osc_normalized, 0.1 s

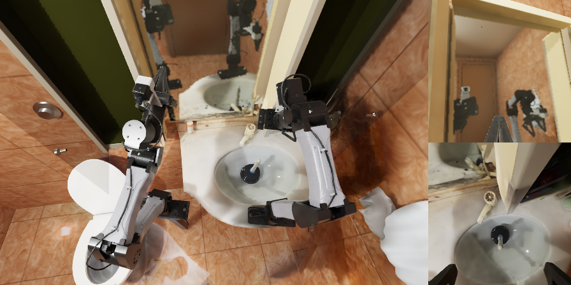R 280 -175 322, 48 0 -88, -2 -100 -1, 92. L 280 187 528, 85 -14 51, -15 -99 -2, 0. Camera -136 24 931, 46 2 -89, 7 -100 2

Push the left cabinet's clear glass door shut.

[0.000, 0.000, 0.000, 0.000, 0.000, 0.000, -1.00, -0.129, 0.105, 0.081, 0.001, -0.092, 0.123, 1.00]
